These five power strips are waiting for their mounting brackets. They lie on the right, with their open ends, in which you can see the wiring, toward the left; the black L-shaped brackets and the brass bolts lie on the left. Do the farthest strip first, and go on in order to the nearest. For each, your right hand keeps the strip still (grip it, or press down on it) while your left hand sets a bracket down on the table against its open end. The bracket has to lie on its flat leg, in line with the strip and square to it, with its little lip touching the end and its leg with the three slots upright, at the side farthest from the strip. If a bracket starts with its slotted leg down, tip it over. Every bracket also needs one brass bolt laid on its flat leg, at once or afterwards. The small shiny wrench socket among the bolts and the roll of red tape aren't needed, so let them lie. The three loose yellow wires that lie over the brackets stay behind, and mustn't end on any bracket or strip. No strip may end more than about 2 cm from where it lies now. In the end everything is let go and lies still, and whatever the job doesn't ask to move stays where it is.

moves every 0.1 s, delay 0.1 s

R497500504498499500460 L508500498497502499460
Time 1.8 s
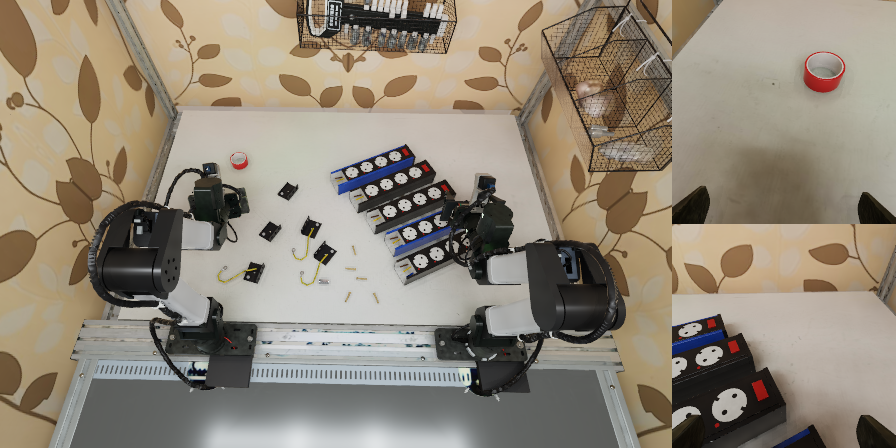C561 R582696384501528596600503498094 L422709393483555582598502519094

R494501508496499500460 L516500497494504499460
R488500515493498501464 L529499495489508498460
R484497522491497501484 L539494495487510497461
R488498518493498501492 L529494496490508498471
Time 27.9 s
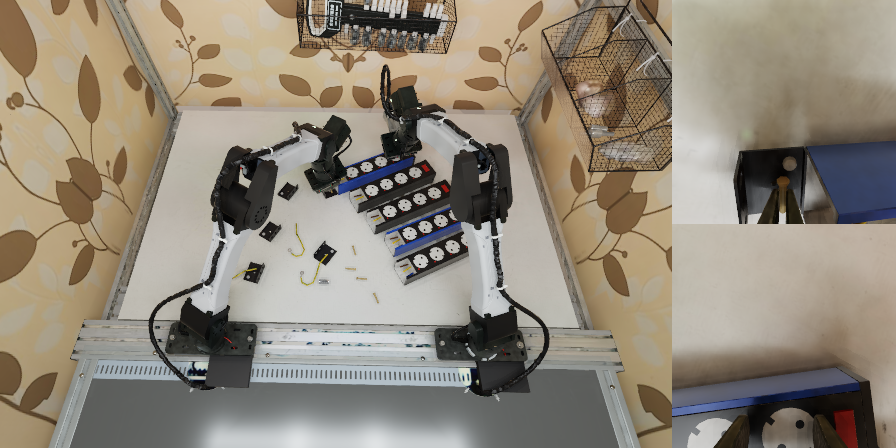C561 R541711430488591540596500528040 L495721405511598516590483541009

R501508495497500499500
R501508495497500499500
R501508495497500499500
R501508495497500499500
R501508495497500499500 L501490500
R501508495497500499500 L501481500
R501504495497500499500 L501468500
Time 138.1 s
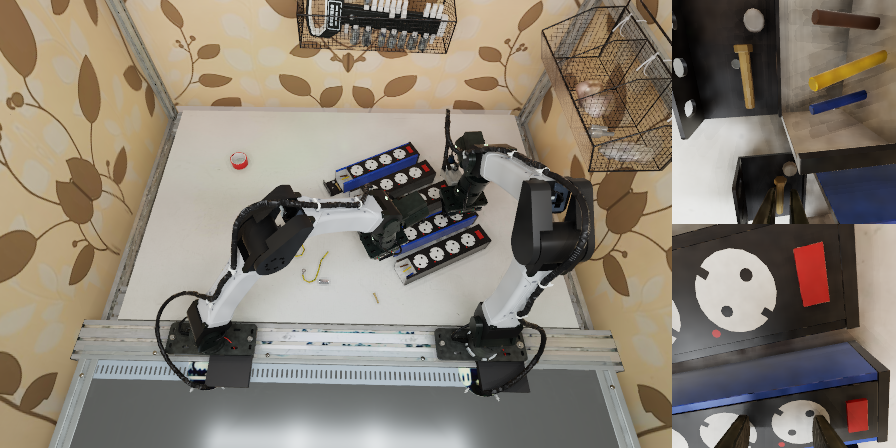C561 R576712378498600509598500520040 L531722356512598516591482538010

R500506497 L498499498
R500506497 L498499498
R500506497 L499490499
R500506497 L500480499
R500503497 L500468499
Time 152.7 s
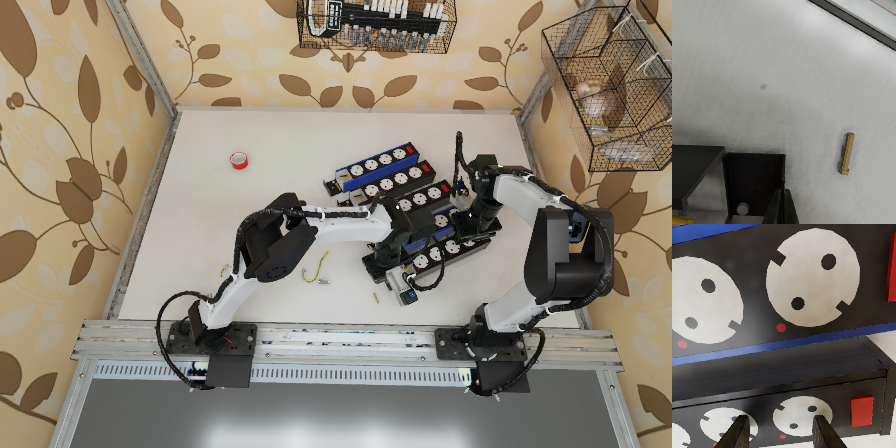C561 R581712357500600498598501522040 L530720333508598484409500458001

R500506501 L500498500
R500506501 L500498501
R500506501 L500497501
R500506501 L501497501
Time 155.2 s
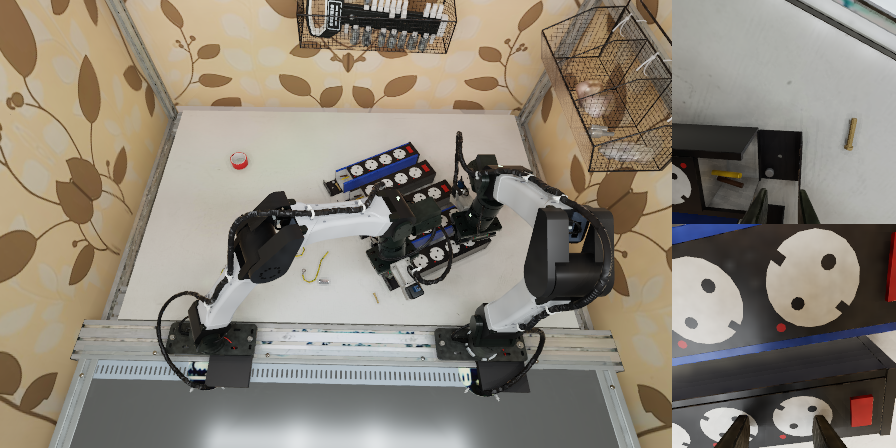C561 R581712357500600498598501522040 L533710333513598487409507459020

R500506501 L484510486502501506500
R500506501 L488510491503500505500
R500506501 L488509492503499504500
R500506501 L493506493504500502500
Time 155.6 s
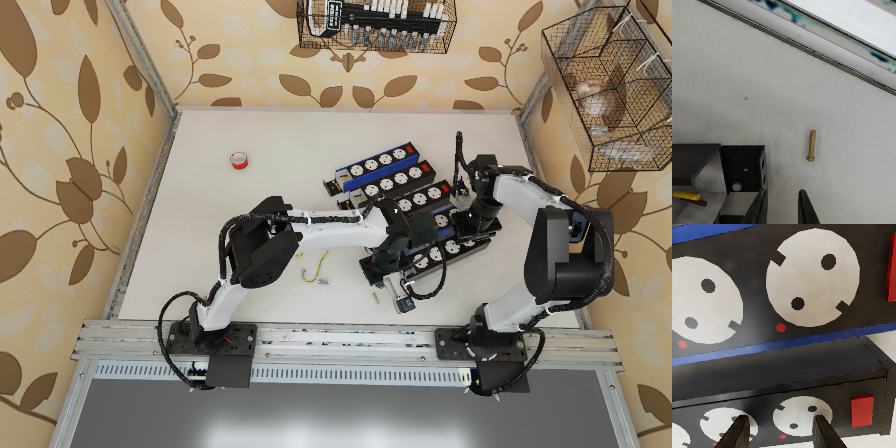C561 R581712357500600498598501522040 L528712328506599488407501463020

R500506501 L496504495503499501500
R500506501 L496504497503499501500
R500506501 L497505499503499501500
R500506501 L496507498503499501500
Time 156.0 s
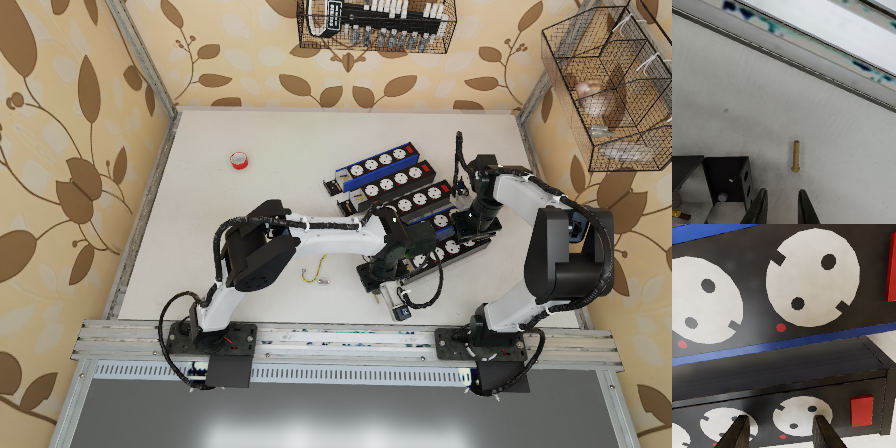C561 R581712357500600498598501522040 L526714325505599490407501465020

R500506501 L497507498
R500506501 L498505499
R500506501 L500502501
R500506501 L501501502
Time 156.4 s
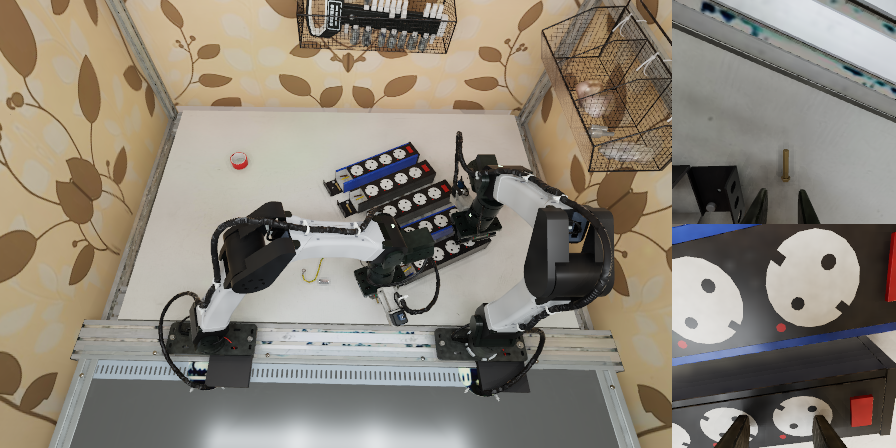C561 R581712357500600498598501522040 L524716324504600491406501465020

R500506501 L500500502
R500506501 L499501502
R500506501 L499501502
R500506501
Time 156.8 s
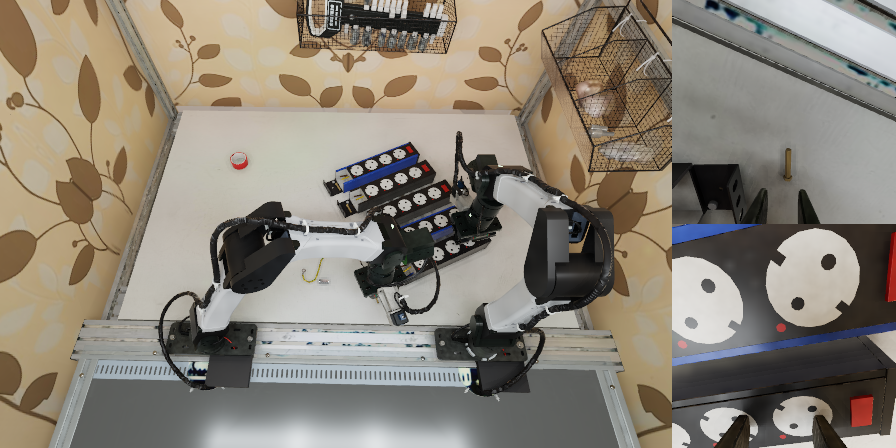C561 R581712357500600498598501522040 L525716324504600492407501464020

R500506501
R500506501
R500506501
R500506501
R500506501
R500506501
R500506501
R500506501 L499506500500500501494
R500506501 L499511499500500501494
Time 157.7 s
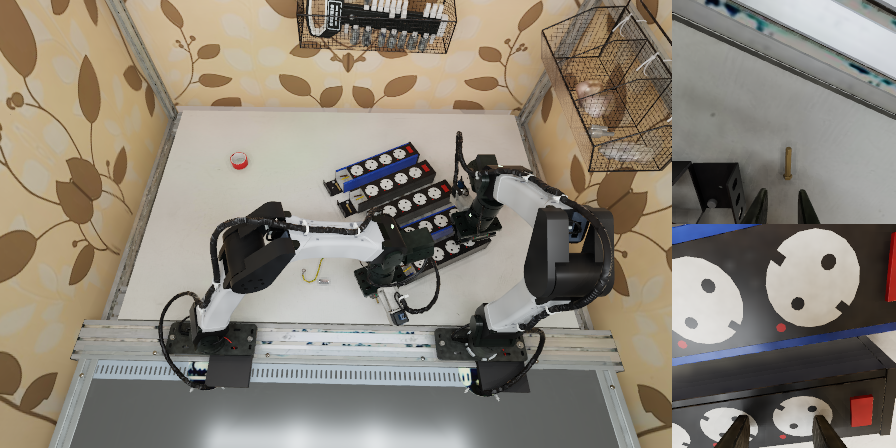C561 R581712357500600498598501522040 L524716324504600493407501464019

R500506501 L499514499
R500506501 L498516499
R500506501 L499516499
R500506501 L499517499
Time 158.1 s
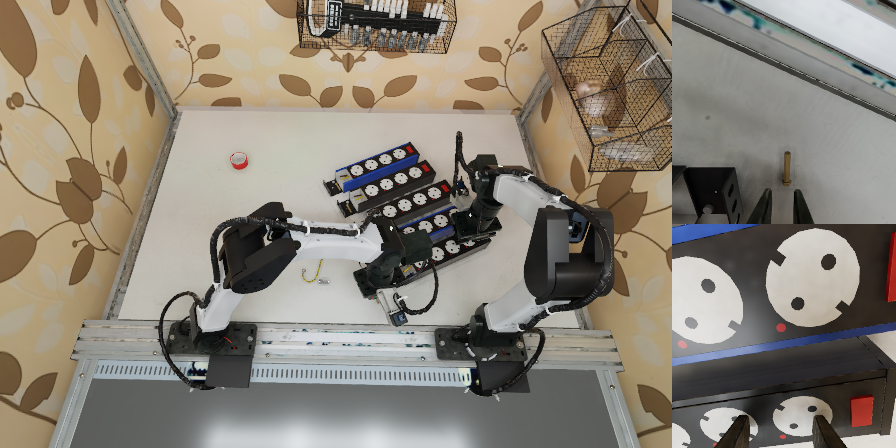C561 R581712357500600498598501522040 L524717324505600493407502464015

R500506501 L500517499
R500506501 L499518499
R500506501 L499517499
R500506501 L497516499499500503500
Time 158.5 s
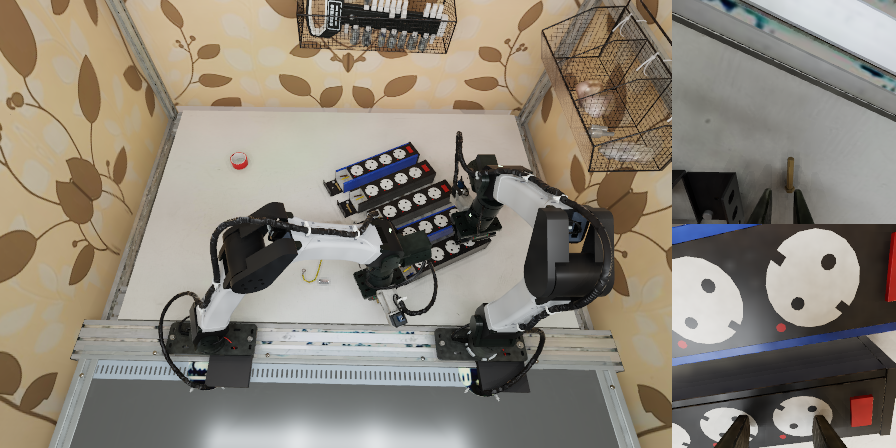C561 R581712357500600498598501522040 L525719324506600493407504464015

R500506501 L497515498499500503500
R500506501 L496515498499500504500
R500506501 L496515498499500504500
R500506501 L497514498499500504500
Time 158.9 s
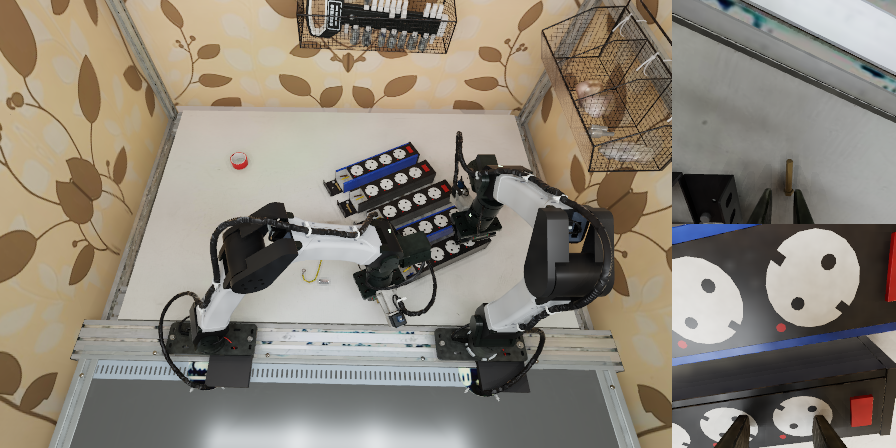C561 R581712357500600498598501522040 L525720324506600493407503464015

R500506501 L497512498499500503500
R500506501 L498507499
R500506501 L500502499
R500506501
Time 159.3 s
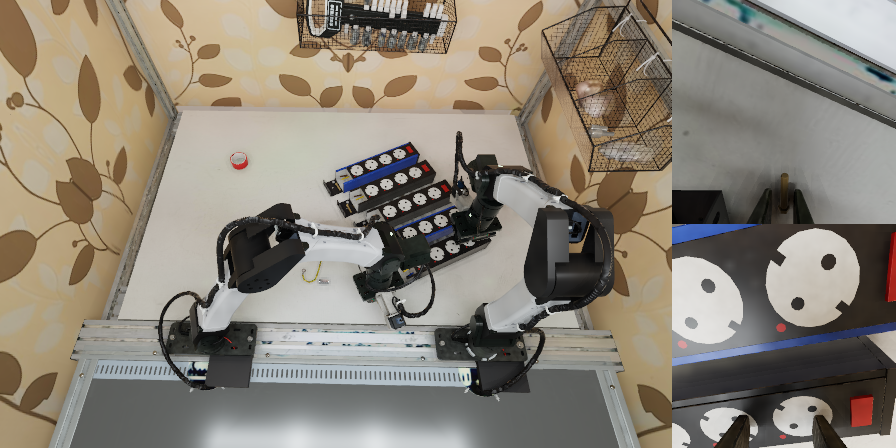C561 R581712357500600498598501522040 L524723324504600493407501463015

R500506501
R500506501
R500506501
R500506501
R500506501
R500506501 L500500500500500500485
R500506501 L500499500500500500485
R500506501
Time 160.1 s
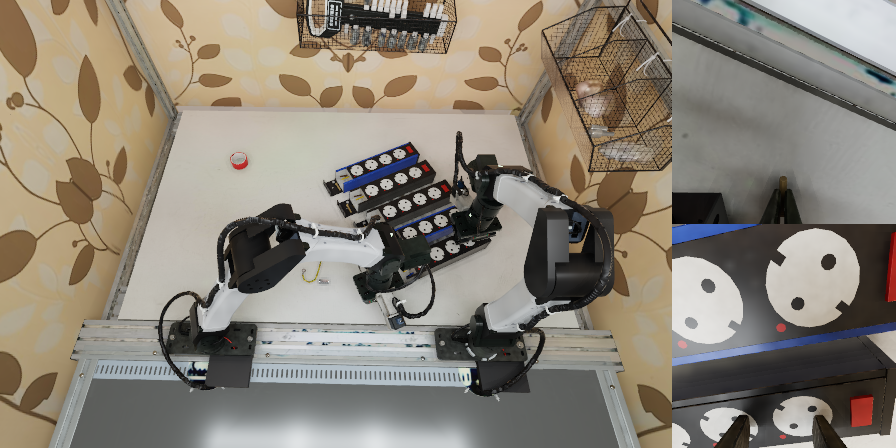C561 R581712357500600498598501522040 L524723324504600493407501464003

R500506501
R500506501 L500490500
R500506501 L500482501
R500506501 L502465502
R500506501 L504451504501500498497
R500506501 L513455514502498493497
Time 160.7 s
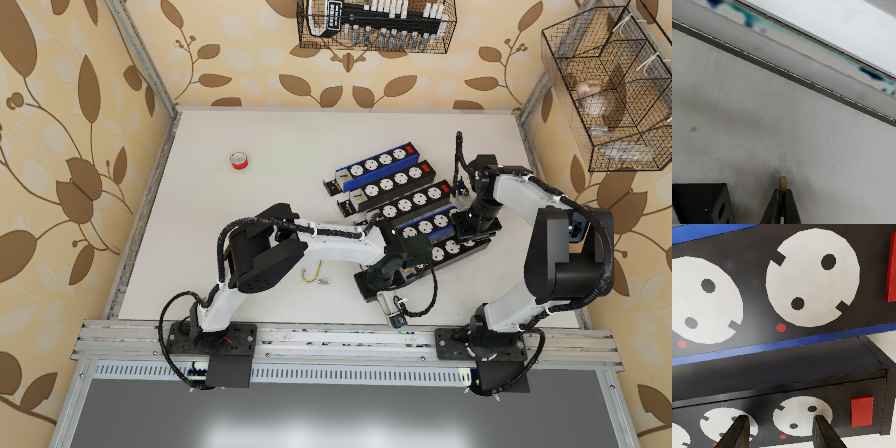C561 R581712357500600498598501522040 L525719324503600493407500464003

R500506501 L519464523503496490497
R500506501 L521472526504496489497
R500506501 L523486529504495488497
R500506501 L522499526503495489497
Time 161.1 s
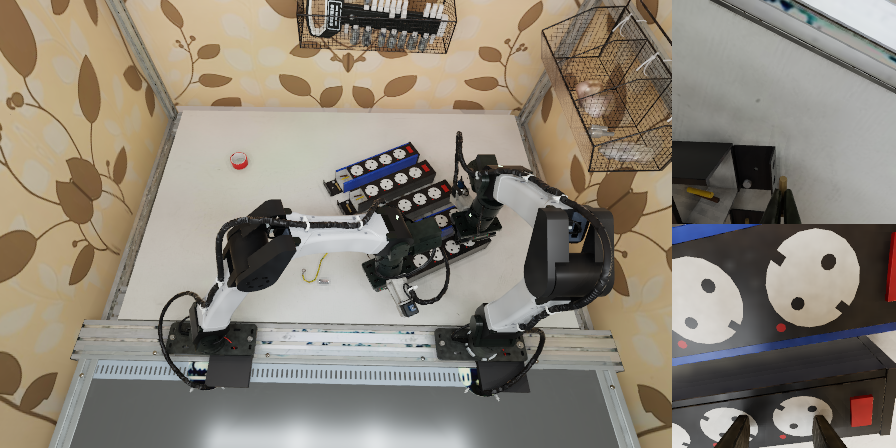C561 R581712357500600498598501522040 L531711329510599495408508461003

R500506501 L521507522503496490497
R500506501 L516513516502498493497
R500506501 L511515510501498495497
R500506501 L506514507501499496497
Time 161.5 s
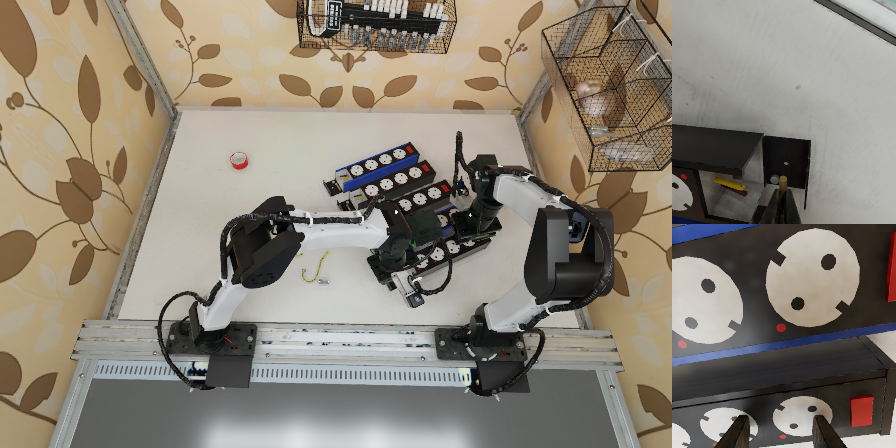C561 R581712357500600498598501522040 L535714334517599498410515459003

R500506501 L504512506500499497497
R500506501 L504509506500499497497
R500506501 L505508506500499497497
R500506501 L503508505
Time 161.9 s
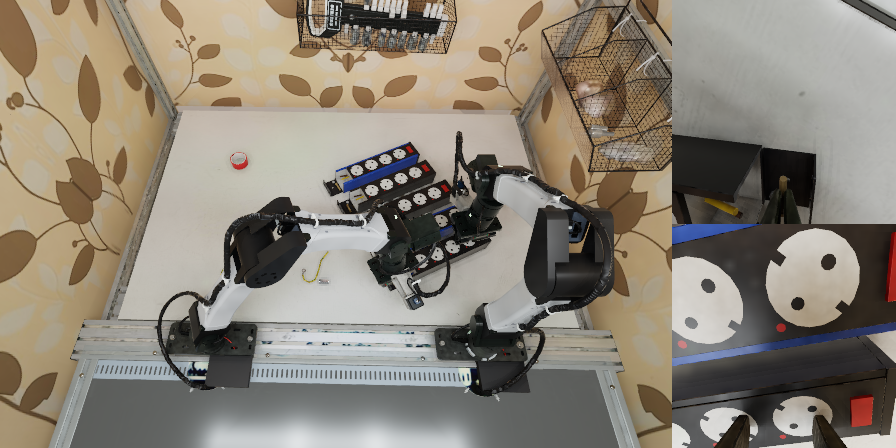C561 R581712357500600498598501522040 L536718334518598498410516459003

R500506501 L502509505
R500506501 L502509505
R500506501 L502506505
R500506501 L502503505
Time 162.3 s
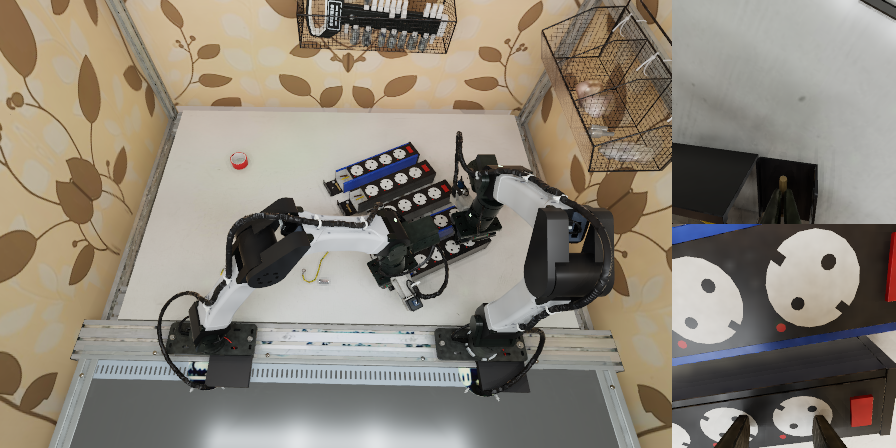C561 R581712357500600498598501522040 L536720334518598498410516459003

R500506501 L502500505
R500506501 L502500505
R500506501 L501500505
R500506501 L501500504
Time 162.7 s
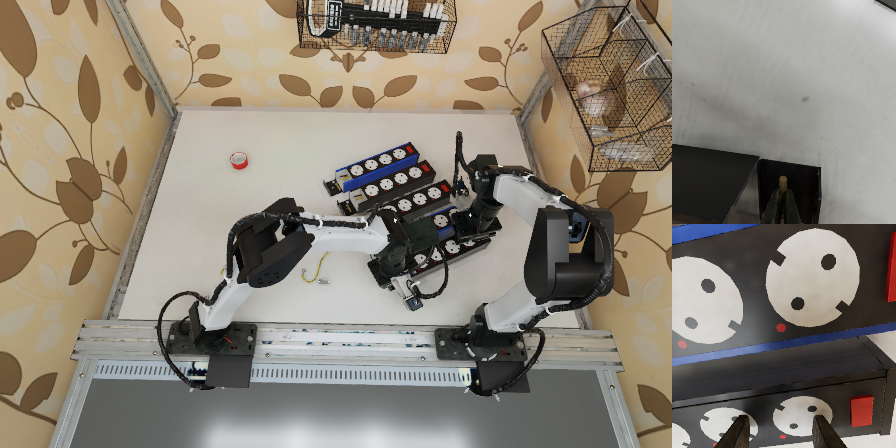C561 R581712357500600498598501522040 L536721335519598499411517458003

R500506501
R500506501
R500506501 L501500498
R500506501 L500500498
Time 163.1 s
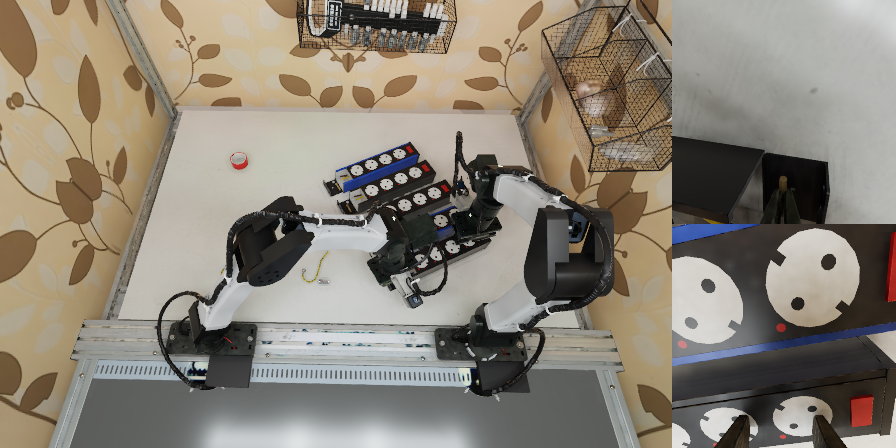C561 R581712357500600498598501522040 L536721336520598499411517458003

R500506501 L500500498
R500506501
R500506501
R500506501
R500506501 L500499499501500500514
R500506501 L500499499501500500507
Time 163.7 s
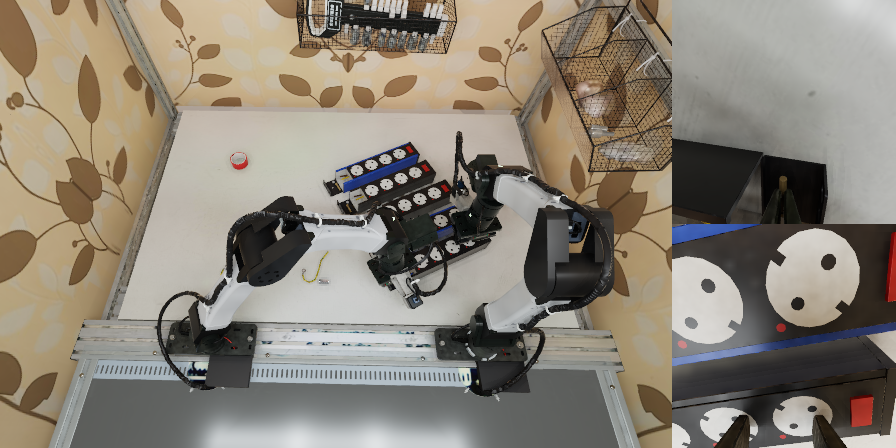C561 R581712357500600498598501522040 L536721335520598498411517458004

R500506501
R500506501
R500506501 L501498501
R500506501 L501498501
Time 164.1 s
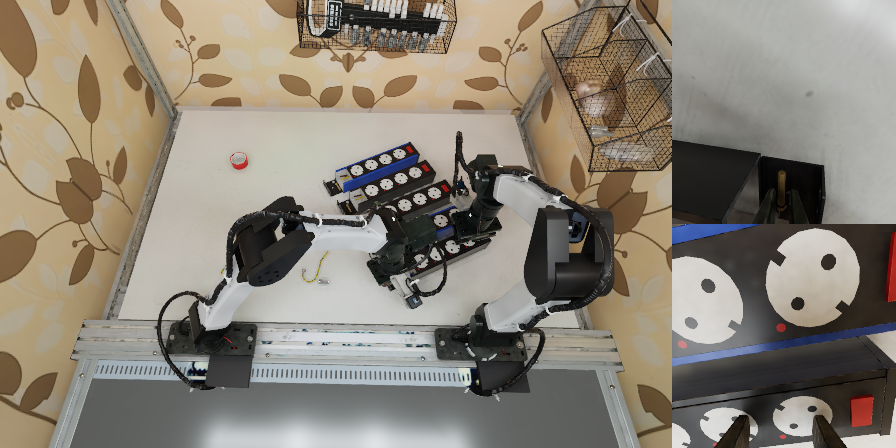C561 R581712357500600498598501522040 L536721335520598498411517458010

R500506501 L500498502
R500506501 L500489502
R500506501 L500480502
R500506501 L500468501
R500506501 L502456502
R500499501 L491459502500498499500
R500493501 L478466502500495500500
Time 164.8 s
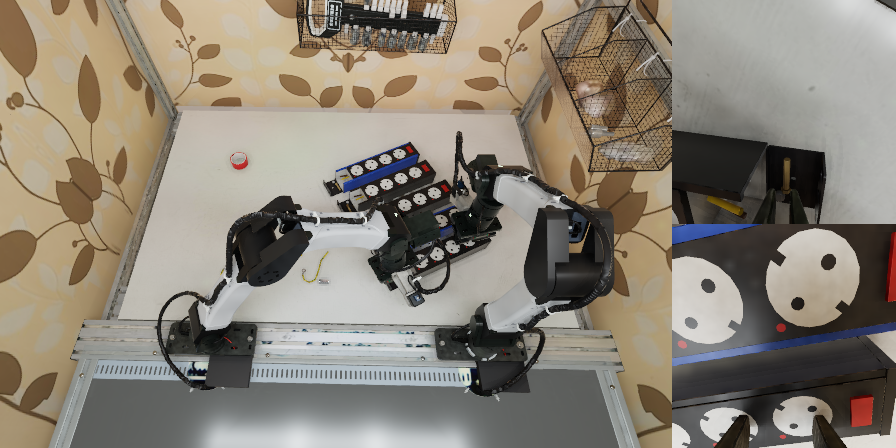C561 R581712357500600498598501522040 L537717335519598498411516457010

R500483501 L463475501499493501500
R500474502 L454482503497490502500
R500469502 L455485505497490502500
R501466500500501500500 L458484504497489501500
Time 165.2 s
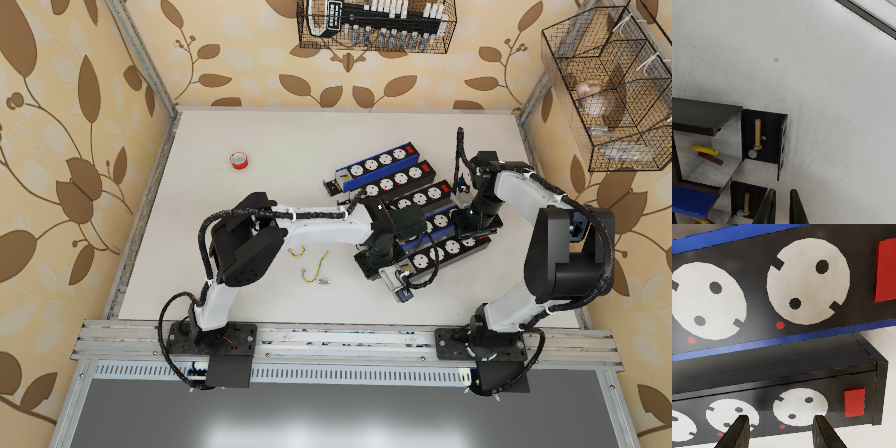C561 R581709358500600498598501522040 L526711336517598498413514452010

R503463498501503500500 L459483502497490501500
R504460498502504500500 L456484500496490501500
R503467497502504500500 L469486500497492500500
R505475496503506500500 L468487499496492500500
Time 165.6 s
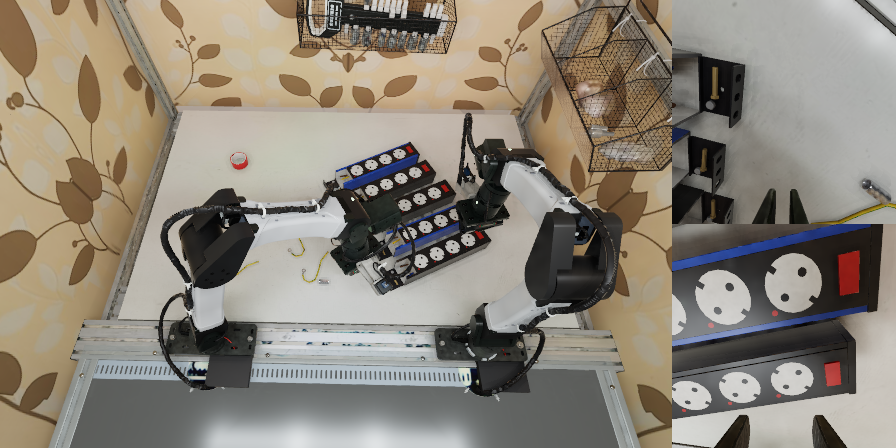C561 R582701359500600499598501520040 L513708338515599498418511444010

R507481495503509501500 L465488498496491500500
R509482497505512501500 L456488498495490501500
R506484499505510501500 L468487499496492500500
R504485500505509500500 L469487498496493500500
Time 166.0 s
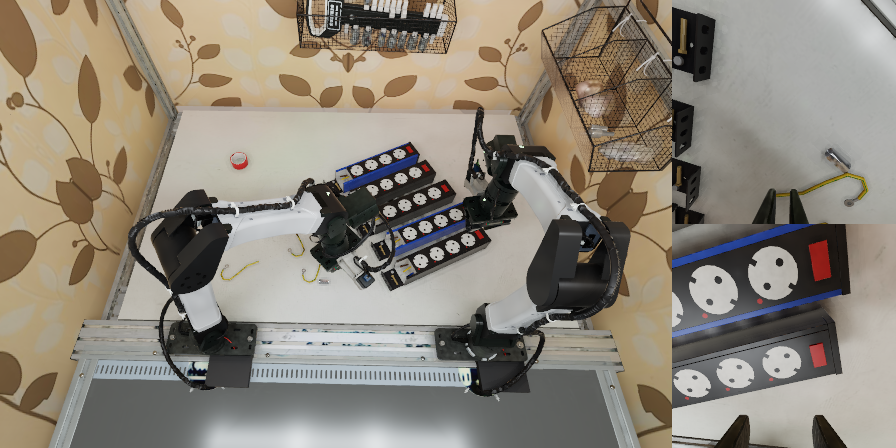C561 R584697358500600500599500513040 L501706339514599497423509436010

R504486501505509500500 L465490496495492500500
R506486501505511500500 L455490496494491501500
R505487501505509501500 L466490496495493500500
R504487501505508501500 L468489496496494500500
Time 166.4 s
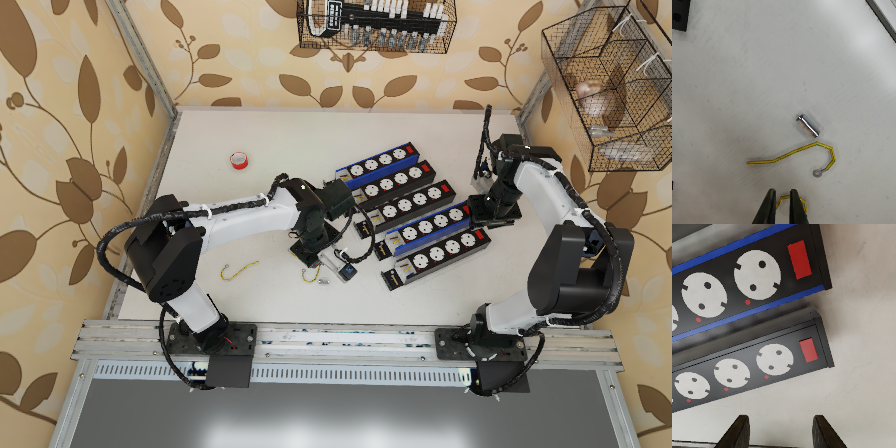C561 R586696358500600503600500506040 L490703340514599496430508429010

R503488501505507501500 L466492494495495501500
R502488500505506500500 L462492495495494501500
R501489500504505500500 L471492494495497500500
R500491499503504500500 L477493493495498500500
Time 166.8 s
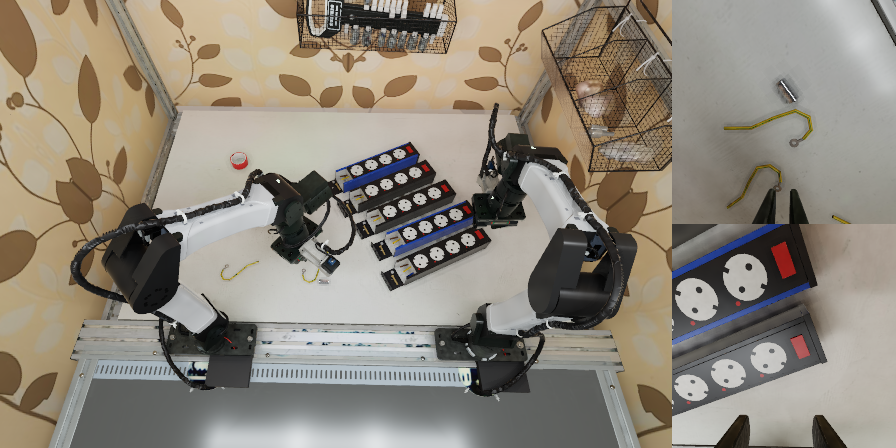C561 R587695358500600505600500501040 L480701341514599496437506423010

R500492499502503500500 L480495492495499500500
R500493499502503501500 L479495492495498500500
R500493499502502501500 L481494492496499500500
R500493500 L484494492496500500500
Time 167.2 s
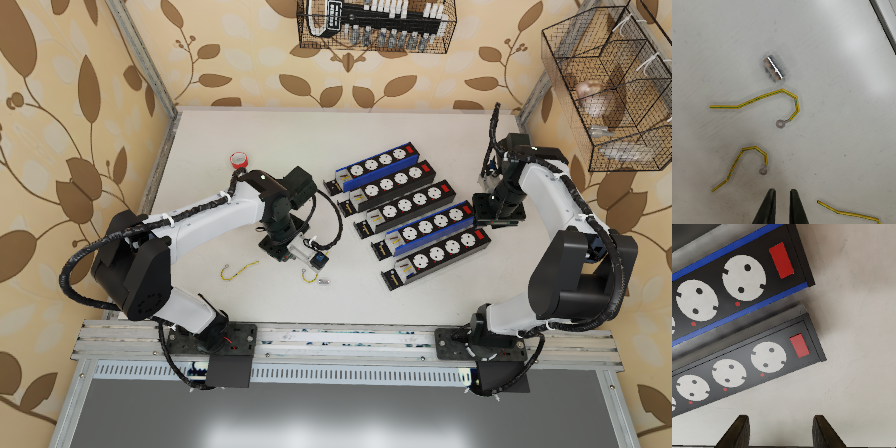C561 R587694358500600505600500499040 L474700342514599495440504420010

R499494500 L487496492496500500500
R499496501 L488497492496500500500
R499497502 L488497492496500500500
R499498503 L488496492496500500500
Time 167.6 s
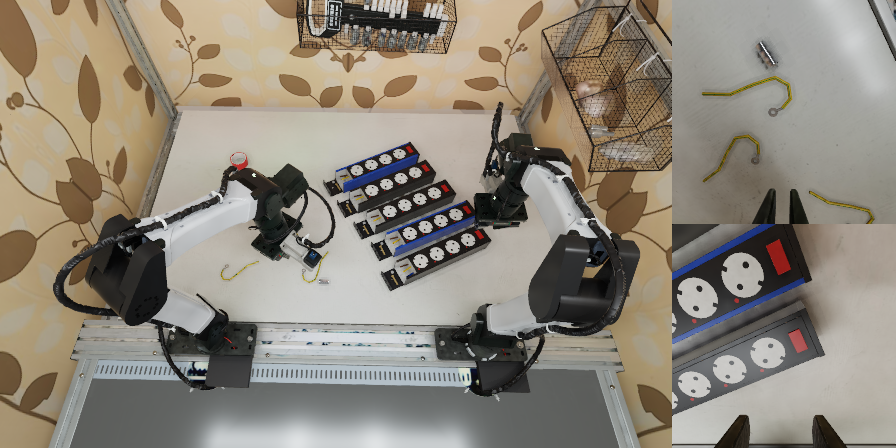C561 R588693357500600506600500498040 L471699342514599494441503419010

R499498503 L489496492496500500500
R499499502 L492496492496500499500
L495497491497501499500
L497498491497501499500
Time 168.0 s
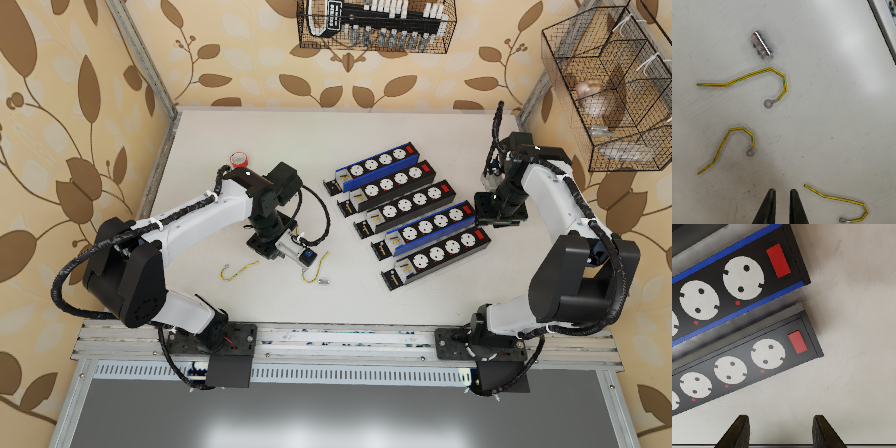C561 R588692358500600506600500498040 L468699342514599494442503419010

L498498492497501499500
L498498492497501499500
L498497493497501499500
L498498494
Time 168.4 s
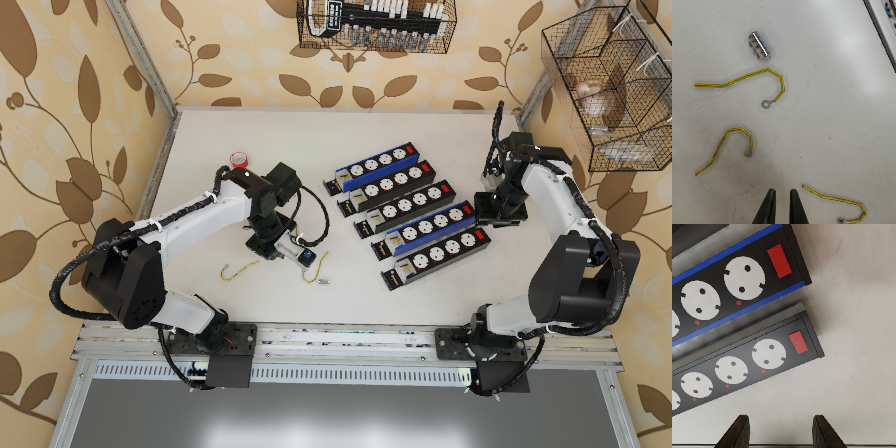C561 R587692358500600506600500498040 L468699341514599493442502419010

L498498495
L499499497
hold
hold
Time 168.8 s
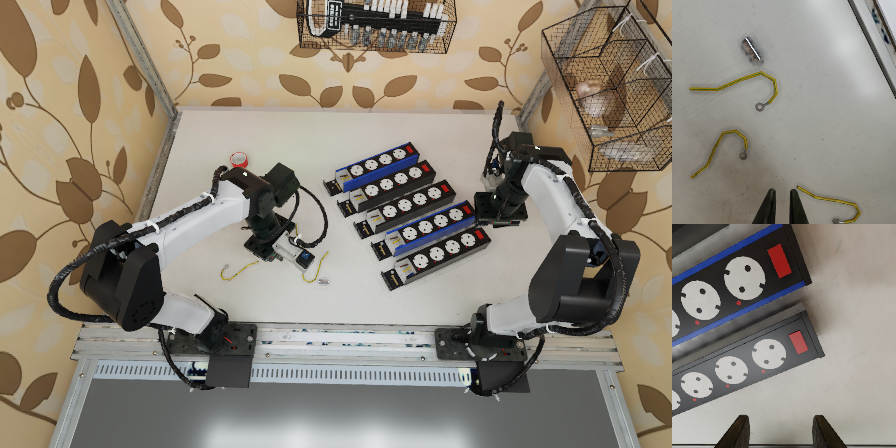C561 R587692358500600506600500498040 L468698340514599491441501419010

hold
hold
hold
hold
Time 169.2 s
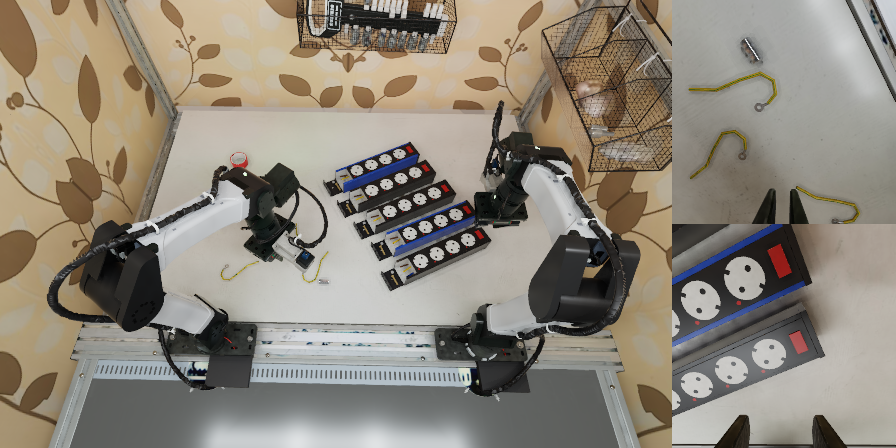C561 R587692358500600506600500498040 L468698340514599491441501419010

hold
hold
hold
hold
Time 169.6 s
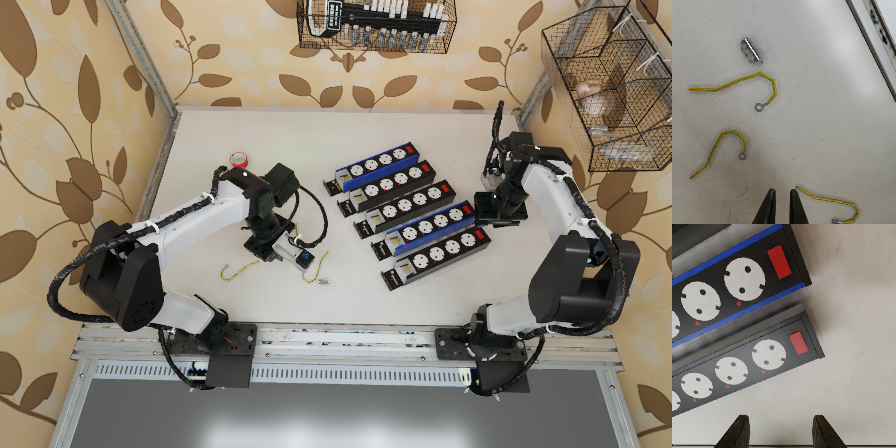C561 R587692358500600507600500498040 L468698340514599491441501419010

hold
hold
hold
hold
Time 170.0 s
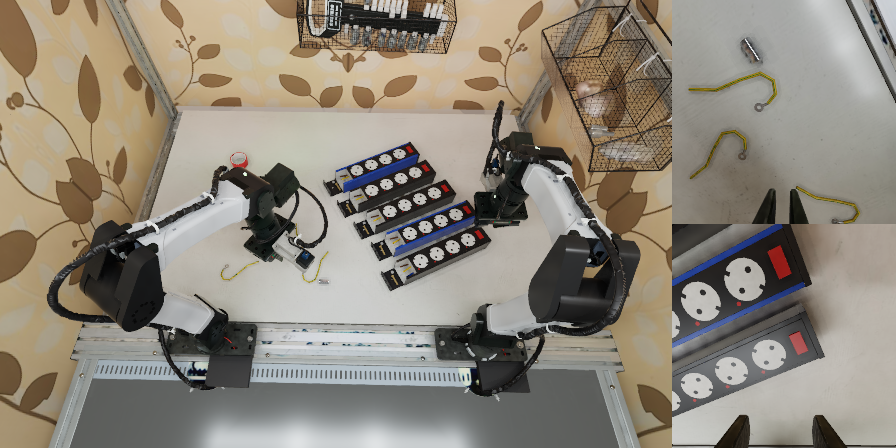C561 R587692358500600507600500498040 L468698340514599491441501419010

done
